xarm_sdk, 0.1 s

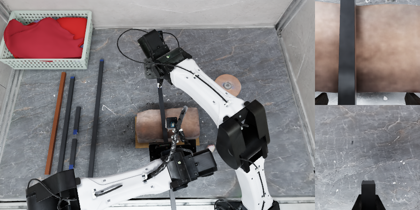R 485 -21 105, 51 9 -86, 9 -100 -5, 14. L 218 -60 76, 61 4 -79, 7 -100 0, 94. Camera 71 -14 781, 37 -1 -93, -2 -100 0
right.set_servo_cartesian([485.5, -21.4, 104.5, -176.7, -30.7, 3.3])
right.set_gripper_position(124)
left.set_servo_cartesian([218.0, -60.3, 76.2, 179.8, -37.9, 4.1])
left.set_gripper_position(849)

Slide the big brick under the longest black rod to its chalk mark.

right.set_servo_cartesian([484.5, -21.6, 108.5, -176.7, -30.7, 3.1])
right.set_gripper_position(0)
left.set_servo_cartesian([244.8, -52.9, 69.2, 179.8, -39.4, 6.1])
left.set_gripper_position(847)
